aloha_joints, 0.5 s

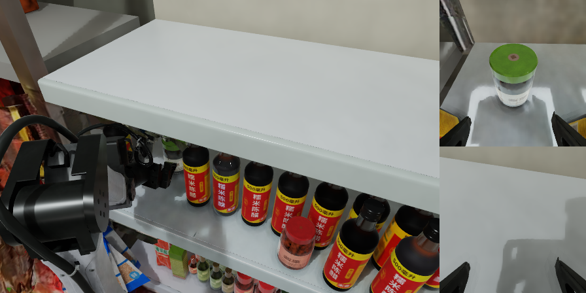R joints -19 67 103 -70 -15 -11, 274 -275 419, 85 -1 -52, 0 -100 1, 92. L joints 20 96 37 30 29 16, 423 296 92, 89 -19 -42, -21 -98 -1, 87. Camera -132 39 638, 76 12 -64, 16 -99 0
[0.346, 1.674, 0.644, 0.519, 0.503, 0.272, 0.94, -0.329, 1.164, 1.792, -1.213, -0.268, -0.188, 1.00]

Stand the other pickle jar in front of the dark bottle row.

[0.326, 1.736, 0.676, 0.543, 0.484, 0.239, 0.95, -0.329, 1.164, 1.792, -1.213, -0.268, -0.188, 1.00]
